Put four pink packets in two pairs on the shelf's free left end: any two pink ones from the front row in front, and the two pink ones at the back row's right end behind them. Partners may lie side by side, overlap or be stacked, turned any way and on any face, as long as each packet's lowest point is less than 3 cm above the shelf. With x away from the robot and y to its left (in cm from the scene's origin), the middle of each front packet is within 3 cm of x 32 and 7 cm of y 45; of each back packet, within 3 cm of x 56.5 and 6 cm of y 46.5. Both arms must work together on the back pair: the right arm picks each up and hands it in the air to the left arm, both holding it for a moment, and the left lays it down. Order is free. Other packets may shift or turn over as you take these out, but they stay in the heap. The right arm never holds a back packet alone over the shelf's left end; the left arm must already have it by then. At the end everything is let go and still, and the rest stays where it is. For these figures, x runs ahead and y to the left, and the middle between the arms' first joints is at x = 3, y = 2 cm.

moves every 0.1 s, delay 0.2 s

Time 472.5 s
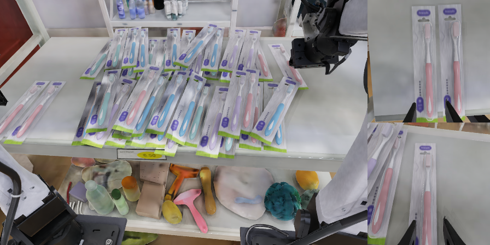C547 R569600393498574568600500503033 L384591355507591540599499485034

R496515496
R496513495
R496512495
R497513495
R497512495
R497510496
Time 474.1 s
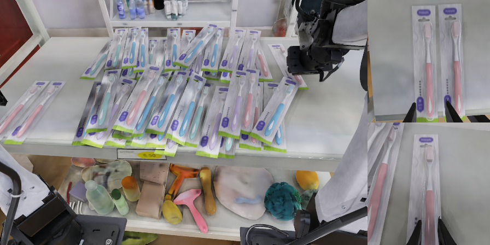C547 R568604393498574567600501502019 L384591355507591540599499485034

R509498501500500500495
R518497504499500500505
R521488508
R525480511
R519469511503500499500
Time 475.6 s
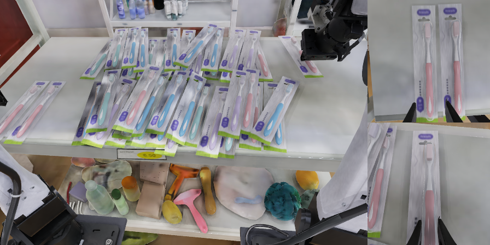C547 R574595393498579561600502501019 L384591355507591540599499485034

R502481505506499499500
R500489503504499499500
R500496502
hold
hold
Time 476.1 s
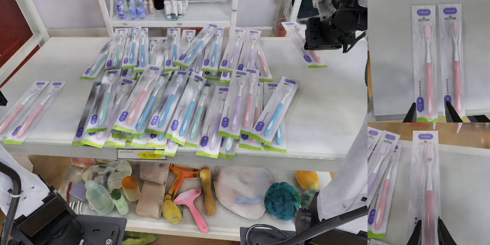C547 R575588395498575566600501502019 L384591355507591540599499485034

hold
R487500495500493498500 L513497502503507502500
R474498491500485495500 L526493504506514504500
R462498486500479494500 L538490505508520505500
R454503482499476493500 L546488507510524505500
R449509480498474493500 L548488508512525504500
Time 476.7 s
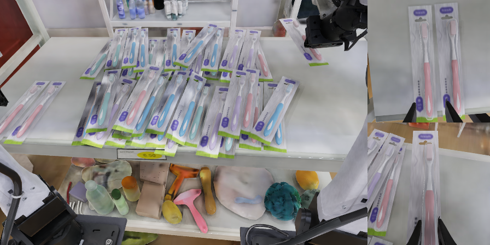C547 R572584394495573568599496511019 L387590355507591541597503477034

R450512479497473493500 L548490508512526503500
R451511479498473493500 L548491508512526502500
R451511480499473494500 L548491508512526501500
R451511479499473494500 L549492508512526501500
R451512478499474494500 L549493507512526500500
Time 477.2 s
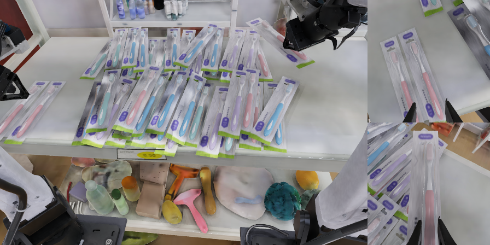C547 R553582388479572566588485544019 L405585358517585549584514448034

R451513478500474494500 L549494506513526499500
R451513478500474494500 L548494506513526498500
R452513477500473494500 L548494506513527498500
R453514477501473495500 L549494505512527497500
R453513476501473495500 L549494504512527497500
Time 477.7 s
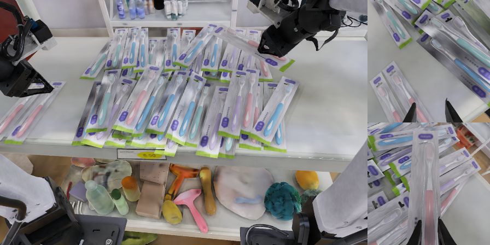C547 R538582382466571561570476567019 L419582360530580552566522429034

R453513476501474496500 L548494503512526496500
R453513476502474496500 L548494503513526495505
R454513475502474496500 L548494502512526494500
R454513476502474496500 L549494501512526494500
R454512476503474497500 L548494501511526493500
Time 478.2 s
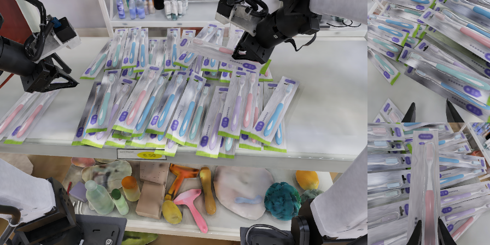C547 R521581376451569553543467584019 L434580363548573550542531415038

R468513480500481498500 L535498499507519494500
R471514481500483498500 L532499499506518494500
R473514482500484498500 L531497500506517494500
R470515481499483498500 L532496500506518494500
R478515485498487499500 L524495500505513494500
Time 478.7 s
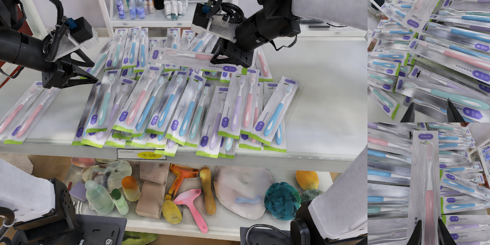C547 R508581372441567545520459589019 L447579363562567542521537410038

R481515487497489499500 L521493501506511495500
R483516488497490499500 L520491501506511495500
R482516488496490499500 L521491501506511495500
R483516489496491499500 L519491501505510495500
R484516490496492499500 L518492500505509495500
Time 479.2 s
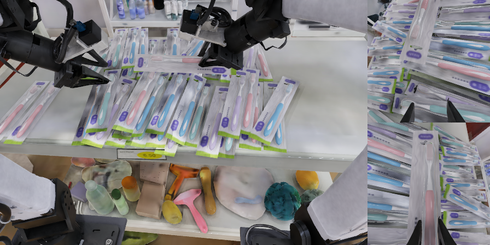C547 R502580369436566540508454589019 L452579363568563536511540409038

R484517491496492499500 L517492500505508495500
R484517492495493499500 L517492500504508495500
R485517492495493499500 L517492500504508495500
R488516494495495499500 L514493500504506496500
R491515495495496500500 L512493499503505496500
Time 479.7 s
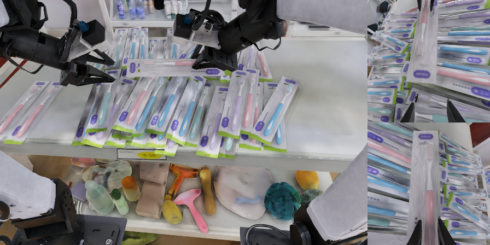C547 R499581367434566536501453588019 L456578364572561533505542409038

R492514496495497500500 L510493499503504496500
R493515496495497500500 L510493500503504496500
R493515496494497499500 L510494499502504496500
R493515496494498499500 L509494499502503497500
R494512497495498499500 L507494500502502497500
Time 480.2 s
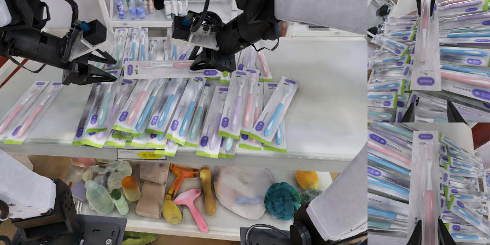C547 R498582366433566534499454589019 L457578363574560532504543410038

R497506497 L504496500
R499503498 L503497500
L501498500
L501499499
hold
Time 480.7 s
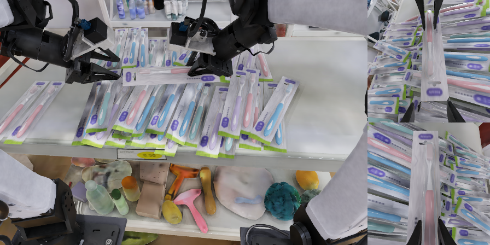C547 R497584366433568531498457590019 L459577364576558531503544410038

hold
hold
hold
hold
hold
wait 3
